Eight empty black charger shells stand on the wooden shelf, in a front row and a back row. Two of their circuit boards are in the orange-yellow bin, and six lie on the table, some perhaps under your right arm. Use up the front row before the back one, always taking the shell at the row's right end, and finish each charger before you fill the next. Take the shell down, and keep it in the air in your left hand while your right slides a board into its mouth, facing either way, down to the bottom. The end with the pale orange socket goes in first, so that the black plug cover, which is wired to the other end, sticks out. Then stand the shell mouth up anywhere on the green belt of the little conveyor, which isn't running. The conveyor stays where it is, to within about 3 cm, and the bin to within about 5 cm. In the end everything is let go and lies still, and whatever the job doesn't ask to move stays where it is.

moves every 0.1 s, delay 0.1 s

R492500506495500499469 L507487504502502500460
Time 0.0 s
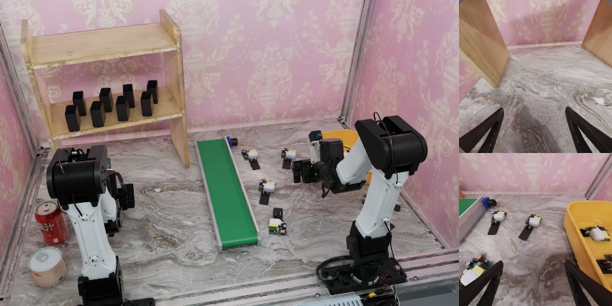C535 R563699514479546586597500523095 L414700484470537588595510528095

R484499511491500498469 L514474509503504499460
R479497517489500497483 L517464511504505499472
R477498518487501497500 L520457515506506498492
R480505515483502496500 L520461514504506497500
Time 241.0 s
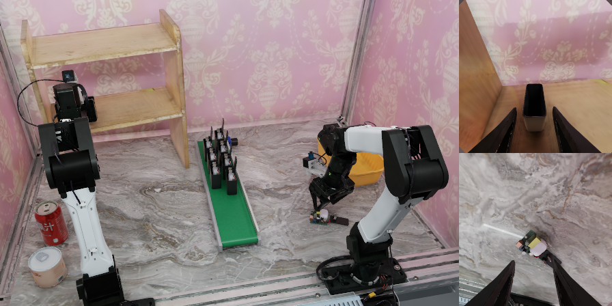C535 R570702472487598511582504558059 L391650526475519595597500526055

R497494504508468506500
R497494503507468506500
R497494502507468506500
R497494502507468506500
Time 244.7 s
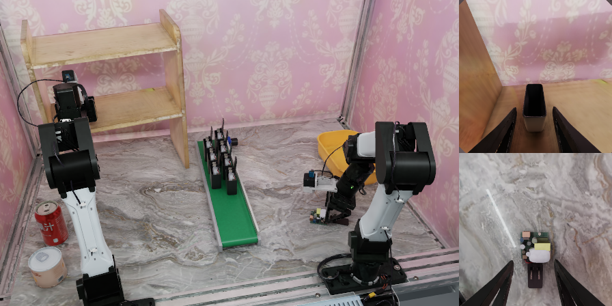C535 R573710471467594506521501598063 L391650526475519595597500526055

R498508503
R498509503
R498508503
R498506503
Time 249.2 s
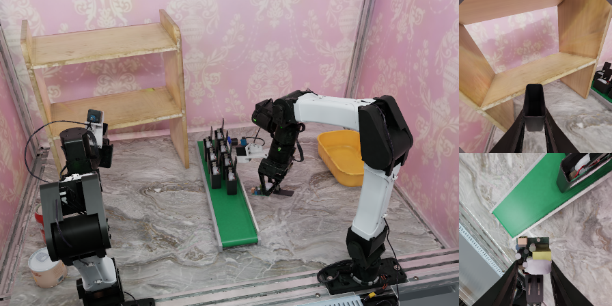C535 R526683467479597485541522588048 L419656487497510599596527500028

R467482493492512495500 L543513490506516521500
R469483492492512495500 L542513489506515521500
R474486492493511496500 L542514489506515521500
R476490492493509496500 L542515488506515521500
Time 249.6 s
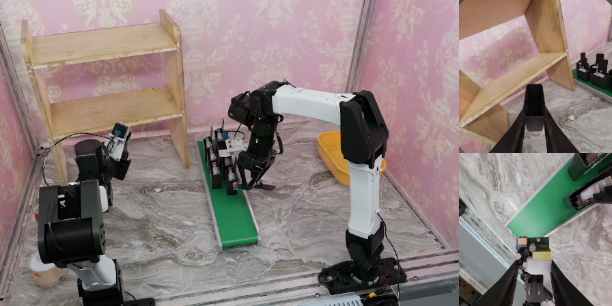C535 R515678466482597481549525583048 L433661484513508599588545485028

R480494493494507497500 L541516488506515521500
R482496495496506498500 L541518488506515521500
R485498496497505499500 L541520489505515521500
R487498497499504500500 L540522489504515521500
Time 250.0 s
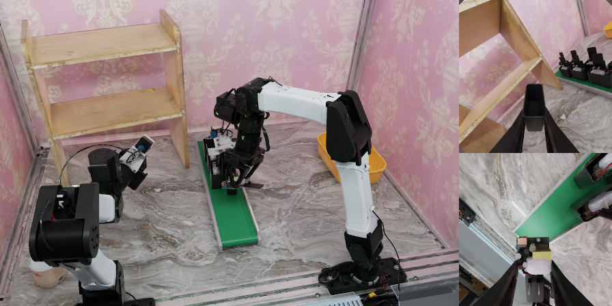C535 R509678465484596478553527580048 L447665482528506596574562474028

R488498499 L540523489504514520500
R488499500 L540524488504514520500
R488499500 L539526488504514520500
R488500500 L537525488504513520500
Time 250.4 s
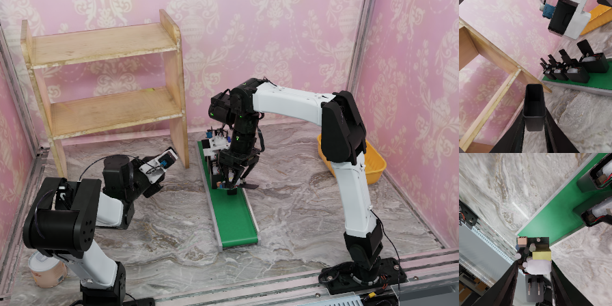C535 R506678465484596478554527580048 L463672479544510589554577465028

R488500500 L535524489504512520500
R488500501 L533524489504512519500
R491500500 L528523490503510517500
R493499500 L523521492502508516500
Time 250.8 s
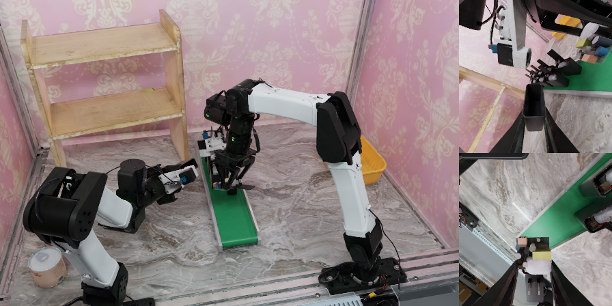C535 R504679465484596478554527579048 L473677476554515583536585461028

R495498500 L518517494502506513500
R495497500 L515515496502505512500
R495498500 L512514498501503510500
R495497500 L511511498501503509500
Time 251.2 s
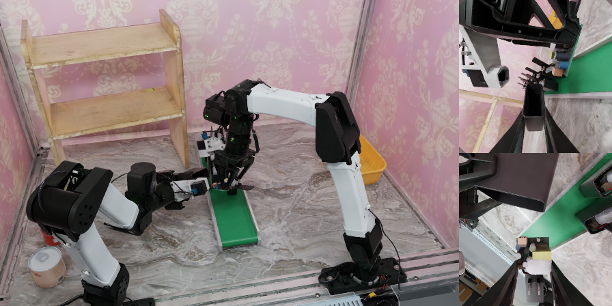C535 R503679465484596478555527579048 L480680474559519578523589461028

R496498500 L508510499500502507500
R497499500 L507510499500502507500
R498500500 L506512499499501506500
L506512498499501506500
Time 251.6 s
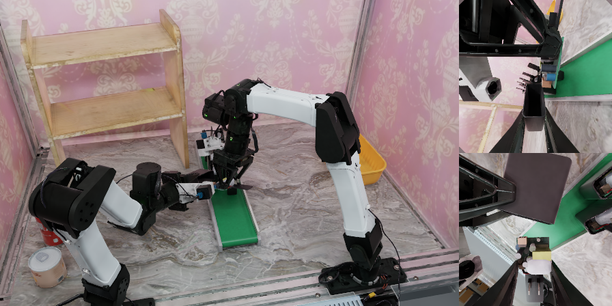C535 R503679465483596478555528579048 L483681473561520577517591462028

L506512498498501505500
L506511499498500504500
L504510500498499503500
L501509500498499503500
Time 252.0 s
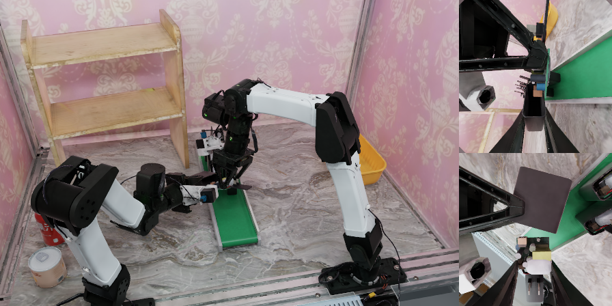C535 R502679465483596478555528579048 L486683473562522575514591462028

L498506501
L498505501
L498505501
L498505500
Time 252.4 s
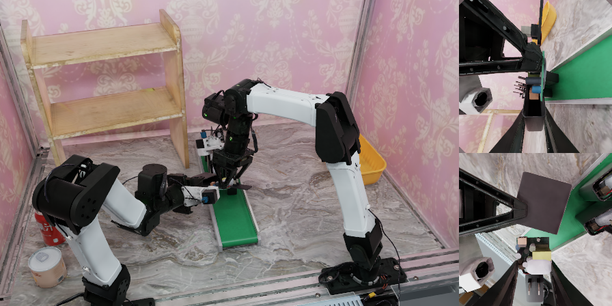C535 R502679465483596478555528579048 L486683473562522575514591462028

L498505500
L499504500
L500503500
hold
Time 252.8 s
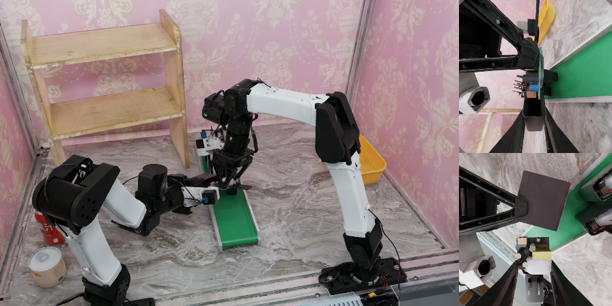C535 R502679465483596478555528579048 L485684473561524576513591461028

hold
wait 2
R498501501
R495502502499501499500
R493503503
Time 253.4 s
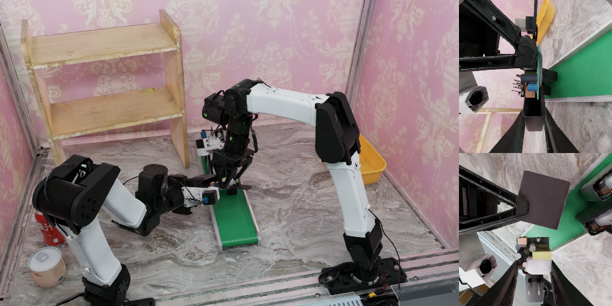C535 R502679465483596478555528579048 L485685473560524576513591461028

R491503504499502498500
R492502503
R493500504
R495501505
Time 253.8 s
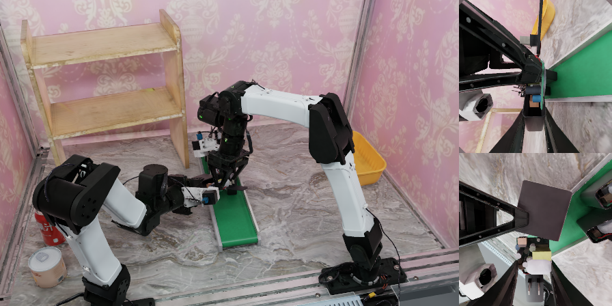C535 R499681466484596478556528578048 L485685473560524576513591461028

R496500505
R499501506
R502500507
R504500507
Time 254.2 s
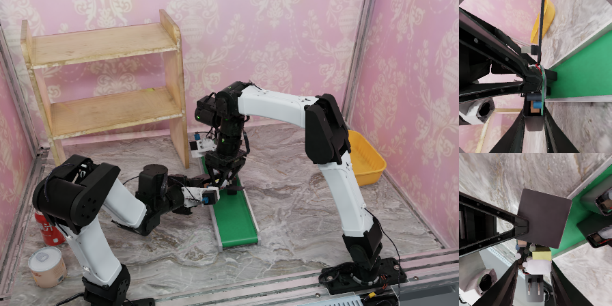C535 R498681467484596477556528578048 L485685473560524576513591461028

R505500508
R502501509
R499502510
R498502508
R497503507501501499500
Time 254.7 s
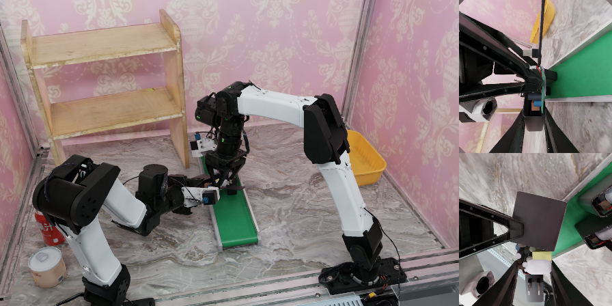C535 R497683469484596477557528577048 L485685473560524576513591461028

R497502506502503499500
R497501506502503499500
R495502507504507498500
R493504508505510497500
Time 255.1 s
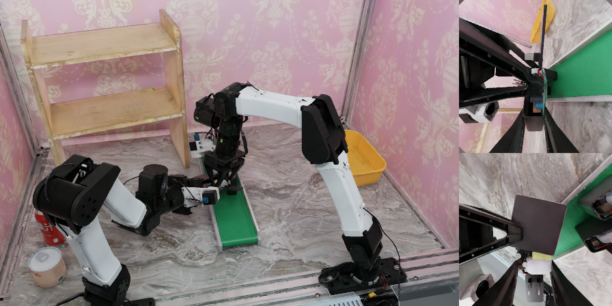C535 R497683469484596477559528576048 L485685473560524576513591461028

R493504508505510497500
R494503505506512497500
R495501503507514497500
R494501503506514496500
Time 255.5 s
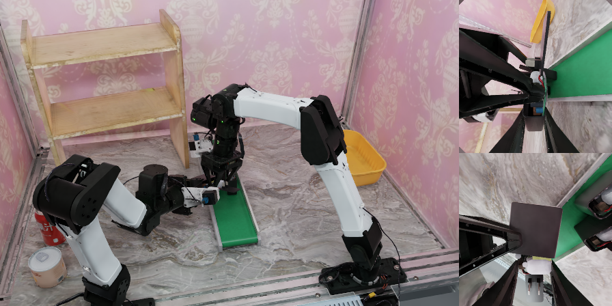C535 R495684469485597482567523571048 L485685473560525576512591460028

R494500504505513496500 L500498500
R493499506504511497500 L500495500
R493499506504508498500 L501495500
R496500506503505499500 L500497500
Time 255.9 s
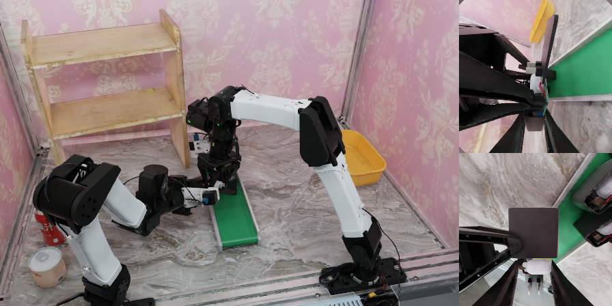C535 R493684469487598487575519564048 L485685473560525576513591460028

R498500505502503499500
R498500504
R498500505
R498500505
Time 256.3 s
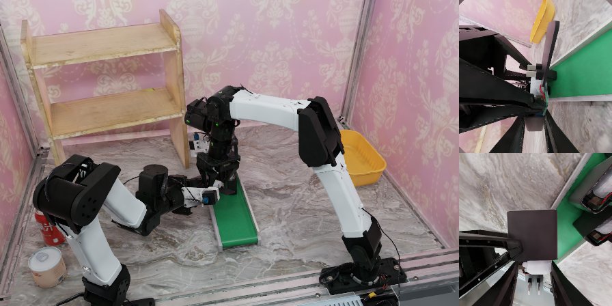C535 R493684469487598487576518562048 L485685473560525576513591461028

R498501504
R499500503
hold
hold
